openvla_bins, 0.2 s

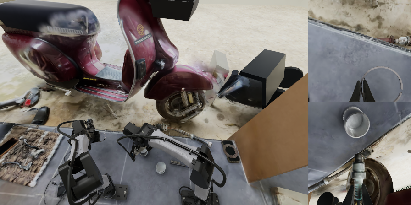R -29 219 745, 10 27 96, -71 -66 26, 10. L -389 232 853, -7 21 97, 97 -19 11, 3. Camera 1146, 1 -68 -74

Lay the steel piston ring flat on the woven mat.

110 135 142 128 129 111 0 86 130 127 126 112 110 0
